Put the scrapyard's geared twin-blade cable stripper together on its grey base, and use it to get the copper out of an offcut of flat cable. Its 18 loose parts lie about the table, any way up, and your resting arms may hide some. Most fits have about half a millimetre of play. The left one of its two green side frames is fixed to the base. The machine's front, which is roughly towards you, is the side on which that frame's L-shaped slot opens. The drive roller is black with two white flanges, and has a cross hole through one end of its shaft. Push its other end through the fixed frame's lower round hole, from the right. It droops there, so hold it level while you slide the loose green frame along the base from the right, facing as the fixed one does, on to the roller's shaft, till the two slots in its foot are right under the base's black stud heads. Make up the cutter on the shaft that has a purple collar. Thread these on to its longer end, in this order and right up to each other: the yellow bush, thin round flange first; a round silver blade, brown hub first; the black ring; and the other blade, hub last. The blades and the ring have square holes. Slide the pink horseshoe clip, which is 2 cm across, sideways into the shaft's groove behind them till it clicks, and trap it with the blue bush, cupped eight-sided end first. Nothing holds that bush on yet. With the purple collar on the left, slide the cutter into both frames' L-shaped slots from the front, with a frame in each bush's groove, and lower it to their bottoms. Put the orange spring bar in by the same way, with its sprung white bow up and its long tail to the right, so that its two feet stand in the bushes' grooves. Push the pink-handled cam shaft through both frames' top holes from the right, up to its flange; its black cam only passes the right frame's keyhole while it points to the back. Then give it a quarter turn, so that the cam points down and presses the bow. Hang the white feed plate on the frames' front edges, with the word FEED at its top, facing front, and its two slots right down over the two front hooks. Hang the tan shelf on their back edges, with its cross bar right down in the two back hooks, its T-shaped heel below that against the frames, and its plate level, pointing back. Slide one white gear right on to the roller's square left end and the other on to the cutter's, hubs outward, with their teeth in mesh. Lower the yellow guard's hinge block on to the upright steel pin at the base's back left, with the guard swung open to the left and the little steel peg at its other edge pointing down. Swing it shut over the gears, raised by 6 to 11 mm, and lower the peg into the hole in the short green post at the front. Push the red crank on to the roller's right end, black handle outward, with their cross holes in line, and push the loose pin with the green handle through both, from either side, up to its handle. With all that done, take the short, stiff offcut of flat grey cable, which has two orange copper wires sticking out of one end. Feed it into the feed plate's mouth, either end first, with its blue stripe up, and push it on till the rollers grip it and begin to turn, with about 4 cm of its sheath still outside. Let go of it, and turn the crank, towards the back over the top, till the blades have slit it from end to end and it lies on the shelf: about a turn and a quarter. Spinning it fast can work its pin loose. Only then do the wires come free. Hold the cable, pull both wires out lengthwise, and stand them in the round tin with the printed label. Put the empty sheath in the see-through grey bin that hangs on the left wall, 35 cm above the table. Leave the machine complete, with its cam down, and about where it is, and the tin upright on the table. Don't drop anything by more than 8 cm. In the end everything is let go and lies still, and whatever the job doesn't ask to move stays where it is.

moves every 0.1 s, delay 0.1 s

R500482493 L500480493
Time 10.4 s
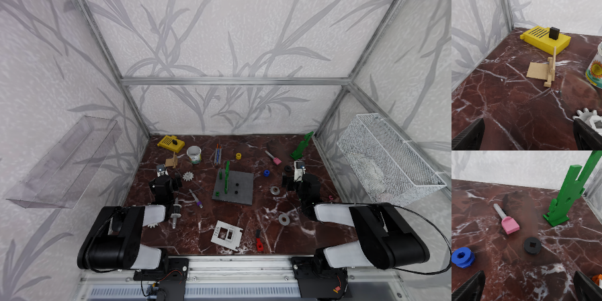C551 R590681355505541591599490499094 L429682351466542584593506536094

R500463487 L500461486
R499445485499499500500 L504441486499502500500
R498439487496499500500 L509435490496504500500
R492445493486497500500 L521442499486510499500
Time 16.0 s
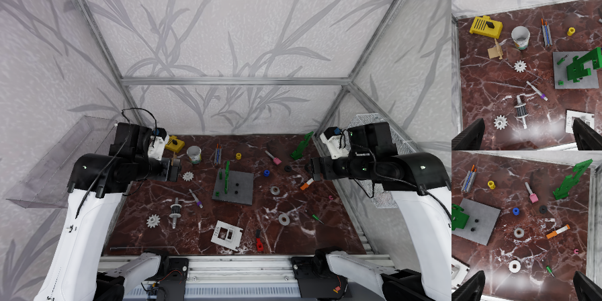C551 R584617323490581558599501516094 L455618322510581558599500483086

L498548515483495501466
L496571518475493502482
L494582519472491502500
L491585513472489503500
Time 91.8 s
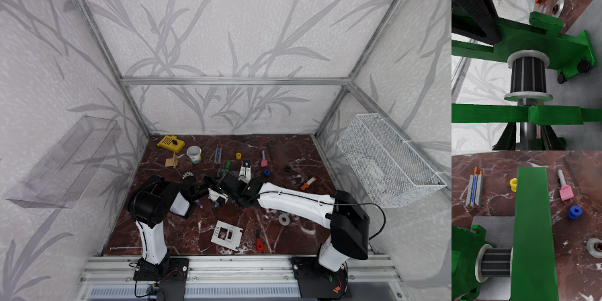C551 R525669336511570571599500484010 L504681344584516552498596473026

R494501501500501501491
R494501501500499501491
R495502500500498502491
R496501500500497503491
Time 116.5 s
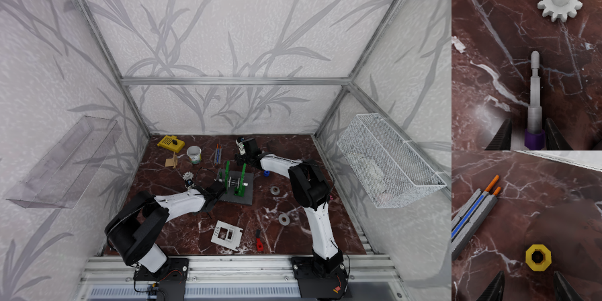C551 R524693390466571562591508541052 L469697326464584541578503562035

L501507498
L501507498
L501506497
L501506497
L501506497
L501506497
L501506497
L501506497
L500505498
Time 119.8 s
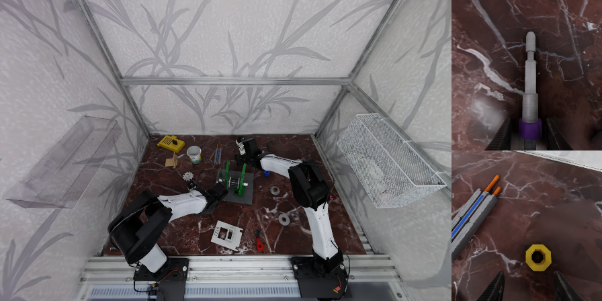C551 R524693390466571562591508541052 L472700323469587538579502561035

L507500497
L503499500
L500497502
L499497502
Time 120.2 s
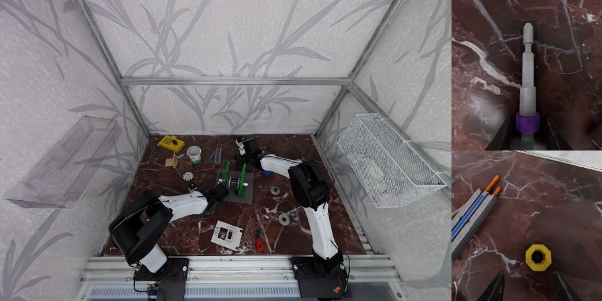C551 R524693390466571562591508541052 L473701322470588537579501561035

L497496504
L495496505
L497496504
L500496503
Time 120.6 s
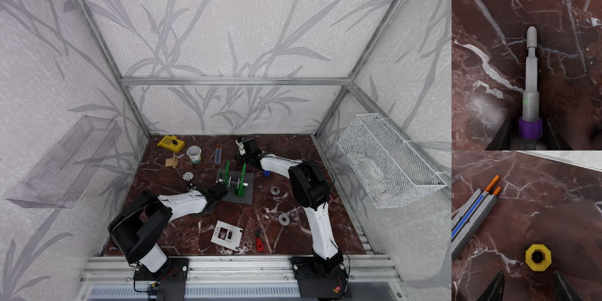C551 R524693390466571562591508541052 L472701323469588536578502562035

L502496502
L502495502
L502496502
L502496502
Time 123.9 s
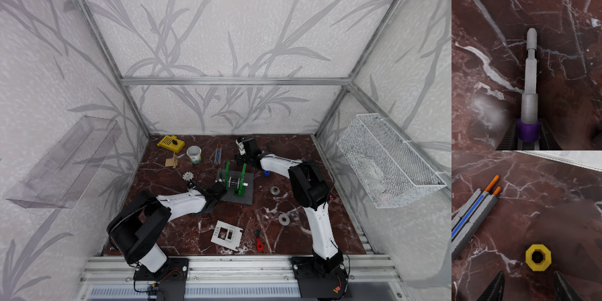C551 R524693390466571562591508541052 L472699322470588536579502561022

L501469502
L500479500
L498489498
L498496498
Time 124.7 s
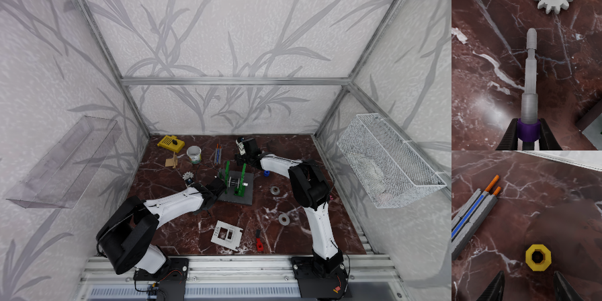C551 R524693390466571562591508541052 L472692323470588536579502561022

L502496502
L502496502
L501496502
L502496503
L502496502
L502496502
R504495501502500497500 L502496502
R508491502504500494500 L502496503
R508491502504500495500 L502496503
R507491501503500496500 L502496502
R504489502503500498500 L501497502
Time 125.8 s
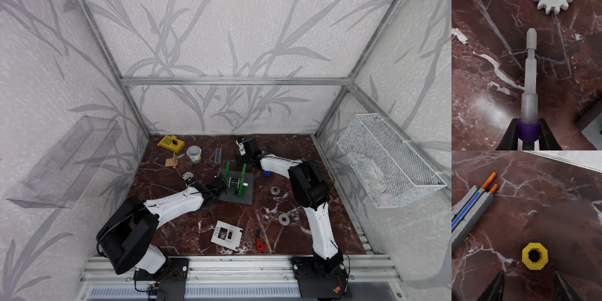C551 R526694390468572562591504542052 L472692323470588536579502561022

R503487502 L501497502
R502487502 L501497502
R502487502 L501497502
R501486502 L501497502
R501486502 L501497502
R501486502 L501497502
R501486502 L501497502
R501486502 L501498502
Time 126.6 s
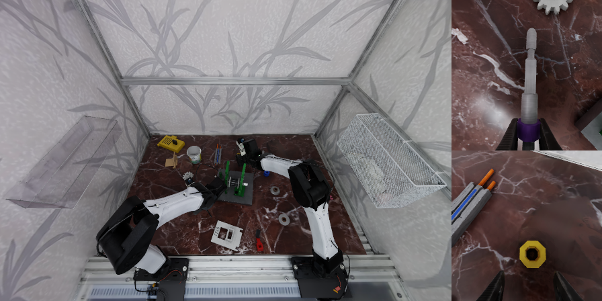C551 R526694390469572562591503542052 L472692323470588536579501561022

R501486502
R501487502
R500489502
R500493501
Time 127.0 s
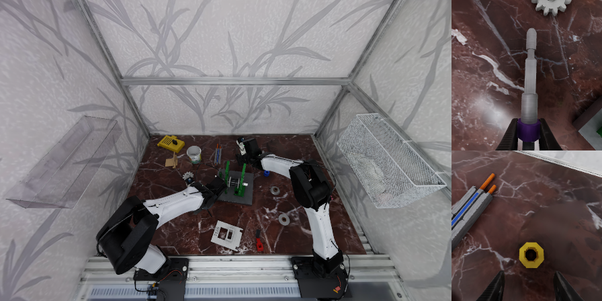C551 R526691391469570564591502542052 L472691323470588536579501561022

R500498501
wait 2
R499504506500500499491
R498508511500501499491
R497511514500501499495
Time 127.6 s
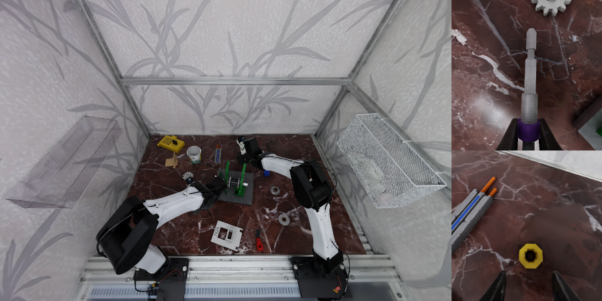C551 R526689392469569565591502542044 L472691323471588536579501561022

R498515512
R499525508498501498500
R499528506497501497500
R498526508497501498500
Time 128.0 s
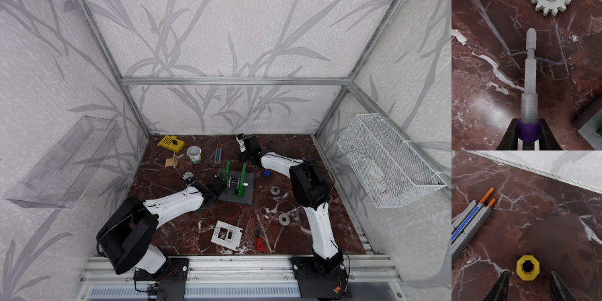C551 R526691394470569566591501541044 L472691323471588536579501561022

R497521508
R497520507
R498522507
R498524506497500498500
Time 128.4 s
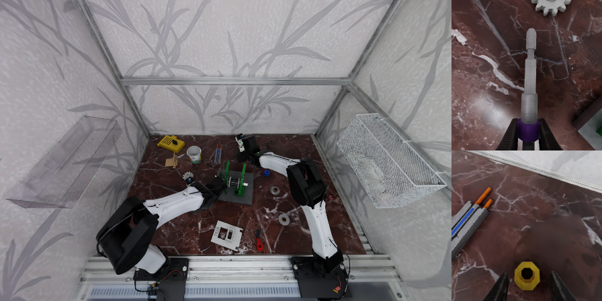C551 R524692397470568567591501541044 L472691323471588536579501561022

R499524504497500498500
R500522501497500498500
R500519501497500498500
R500519501497500498500
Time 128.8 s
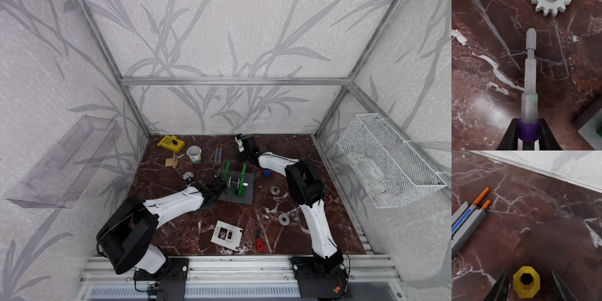C551 R524693398470568567591500541044 L472691323470588537579501561022

R500519501497500498500
R499519500497500499500
R499519500497500499500
R500519500497500499500
R500519500497500499500
R499519500497500499500
R499519500497500499500
R500519500497500499500
R500519500497500499500
R499519500497500499500
R499519500497500499500
R500519500497500499500
R499519500497500499500
R499519500497500499500
R499519500497500499500
R499519500497500499500
R499519500497500499500
R500517500497500499500
R499510500
R499502501
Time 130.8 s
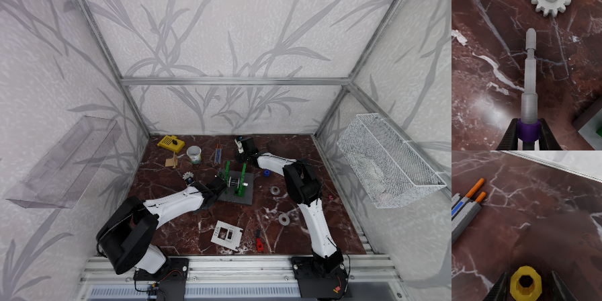C551 R525698397471570565591500541044 L472691323470588537579501561022

R499497501
R499498501
hold
hold
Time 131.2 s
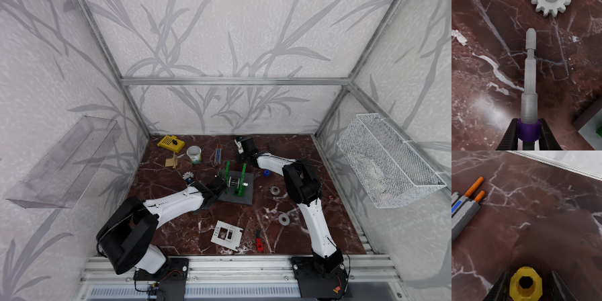C551 R524697398471570565591500541044 L472691323470588537579501561022

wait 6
R499502499
R497503498
R498502498
R498502499
R498502499
R498502499
R499502499
R498502499
R498501499
hold
R498501499
R498501499
hold
R498501499
R498501499
R498501499
hold
hold
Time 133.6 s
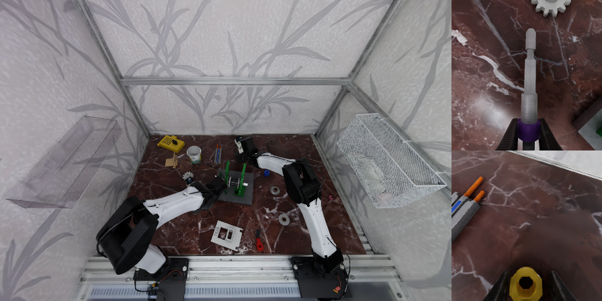C551 R524698398471570565591500541044 L472691323470588537579501561022

R499500500499500501475
R500500500500500501475
R500500500500500501487
R500500499500500500491
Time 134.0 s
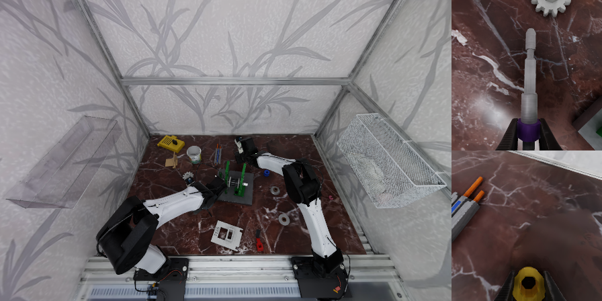C551 R524698398471570565591500540029 L472691323470588537579501561022

R500500499500500500491
R500500499500500500491
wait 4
R500490499
R500481499
R500473499
R501466499
R500466500
R500467501
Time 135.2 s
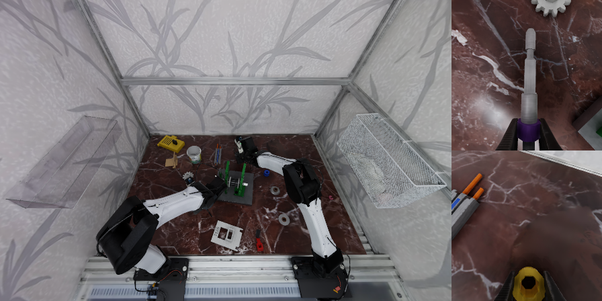C551 R525697397472573563592500540029 L472691323470588537579501561022

R499468503503500502490
R499470503503500502490
R498469504504500502490
R497469504504500502490
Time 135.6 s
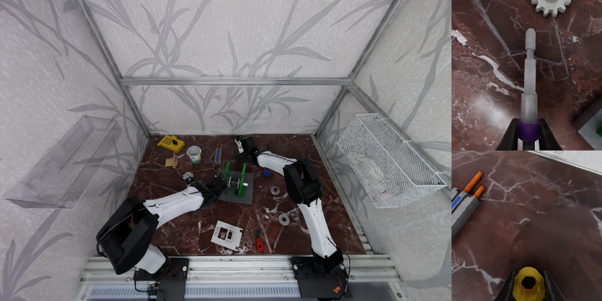C551 R525697396473574562592500540029 L472691323470588537579501561022

R497469504504500502490
R498469504505500503490
R498471504505500503490
R498471504505500503490
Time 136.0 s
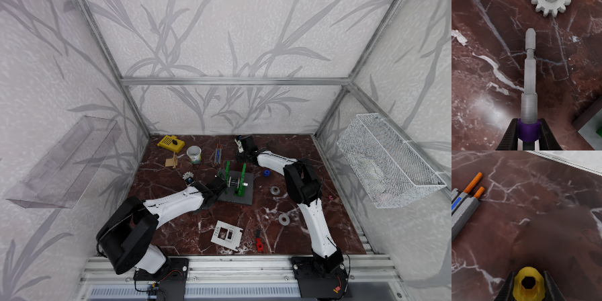C551 R525697397473574562592500540029 L472691323470588537579501561022

R498471504505500502490
R498471504505500502490
R498471504505500503490
R498471504504500503490
R498471504504500503490
R498471504505500502490
R497471504505500502490
R497471504505500502490
R500500500500500500490
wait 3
R499491500 L505495493497509498490
R499485500 L510490487493517495490
R500478500 L515484479489527493490
R500470501 L517482471487534491490
R499464501 L518484465486540491490
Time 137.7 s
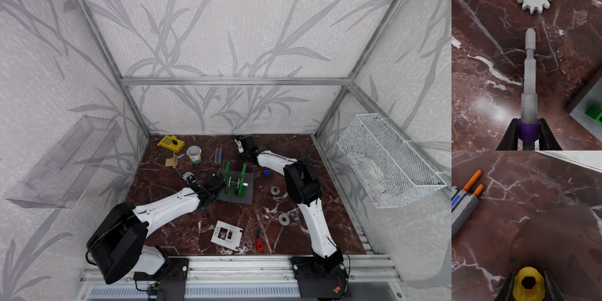C551 R525696396473575560592500540029 L475685321482591537589498546022

R498459500 L518487462486543491490
R496449497504502503490 L520490461489544491490
R493439494505504505490 L522491461491545489490
R486423485507507510490 L526494464494544487490
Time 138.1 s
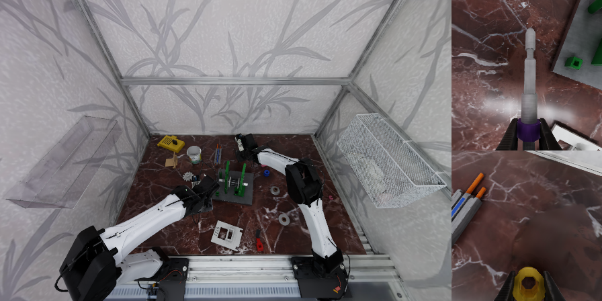C551 R525691395474576560592501539029 L480679312504594532599492510022

R480412475508510513490 L530494468496544484490
R480408466508512515490 L537498473498543481490
R483411461507514516490 L542499478500543478490
R491419458506515518490 L544497484504541475490
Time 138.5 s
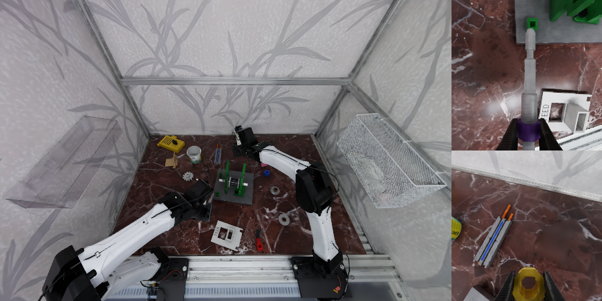C551 R517666387469566568594512532029 L487678303528593522594478473022

R497426456504516518490 L546492488508540472490
R502429454504516520490 L546486489512539470490
R504427453504516521490 L545481489515538468490
R508428449504516523490 L542477488518538468490
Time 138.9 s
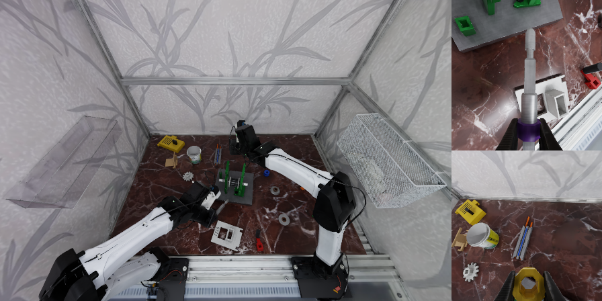C551 R514643371466556576593531519029 L497678299556582512570461440022

R511429448504516524490 L539473487520537468490
R517434446503515526490 L535470485522537468490
R521437445502515527490 L531468484524536467490
R527446442500514528490 L527467481525535468490
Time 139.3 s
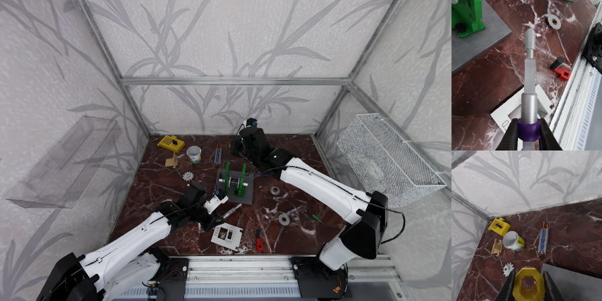C551 R515622353461543581583554511029 L504674295576565504539460417022

R529452439498513528490 L523465479527534468490
R528475433494510524490 L519466480526531470490
R524493429490507520490 L515468481524528472490
R523517429487503514490 L511474485517521479490
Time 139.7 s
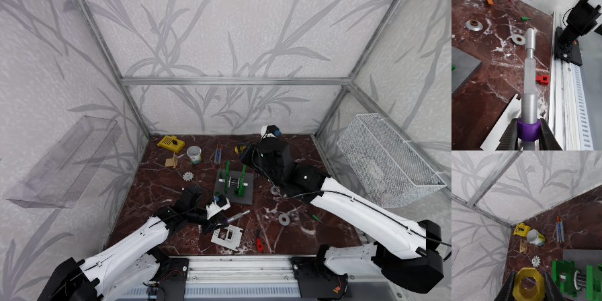C551 R520613333456537582569572504029 L507669291587549496513470405022

R523530432485502510490 L508479488512515484490
R529539436485501506490 L506484491508511488490
R532541439485501505490 L504487492506508490490
R536543445486502504490 L503489492504507491490
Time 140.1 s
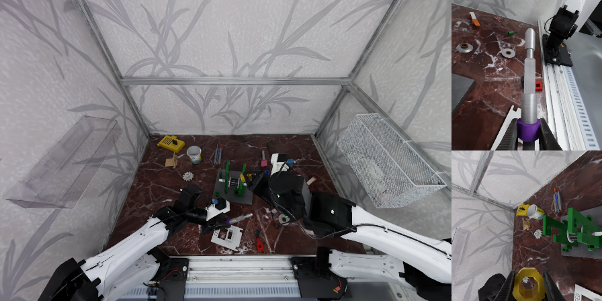C551 R525624310449545573562578496029 L509666290590543493503477403022

R539544450486502504490 L503491492504506492490
R536541461488503502490 L503491493503506493490
R533538469490504501490 L503491493503506493490
R518529483494504500490 L503491493503506493490
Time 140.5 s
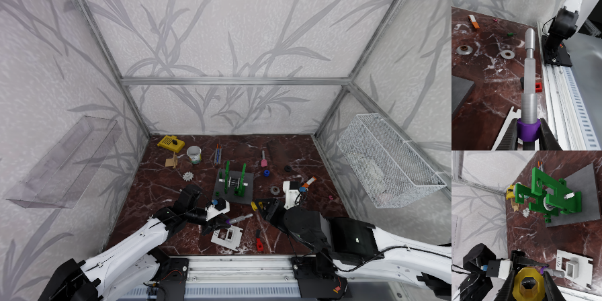C551 R535638293444553564559580485029 L509666290590543493503477403022

R507524491497504499490 L503491493503506493490
R497518499500505499490 L503491493503506493490
R491514501501504500490 L503491493503506493490
R493508503502503501490 L503491493503506493490
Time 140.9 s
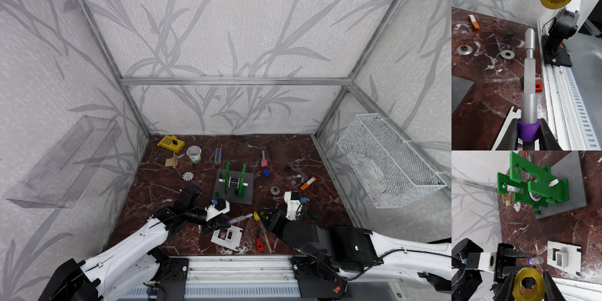C551 R533644291446556563560578482029 L509666290590542492502478403022

R498501503503503501490 L503492494502505494490
R503495503503502502490 L502493495502504495490
R503495502503502502490 L501495497501503497490
R504495502503502501490 L501495498501502497490
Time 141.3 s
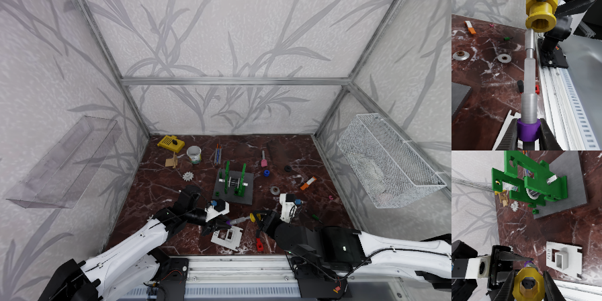C551 R532646291447556564560578481029 L509665289592539490499479402022

R504496502503502501490 L501495498501502498490
R504496502 L501496498501502498490
R504497502 L501496498
R504497502 L501496498
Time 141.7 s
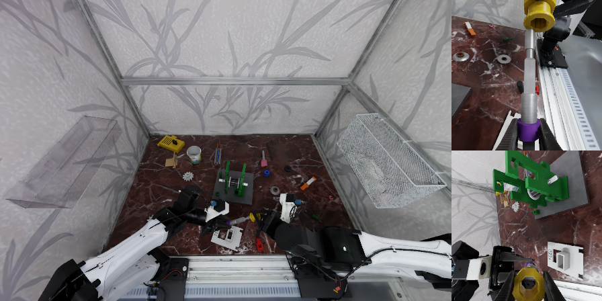C551 R532645291447555564559579481029 L509665289592539490498479402022

R504497502 L501496499
R504497502 L501496499
R504497502 L501497499
R504498502 L501497499
R504498501 L501497499
R504498501 L501497500
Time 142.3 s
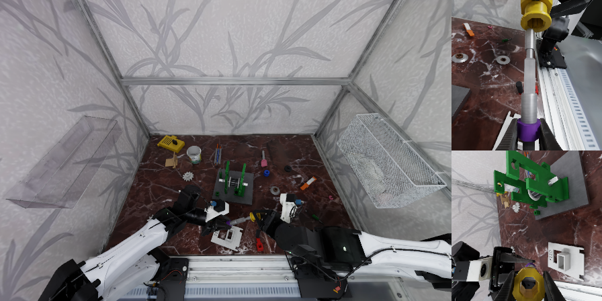C551 R532645292447555565559579481029 L509664288592538489497479402022

R504498501 L501498500
R504499501 L501498500
R504499501 L501498500
R504499501 L501498500
R504499501 L501498500
R504499501 L501498500
R503499501
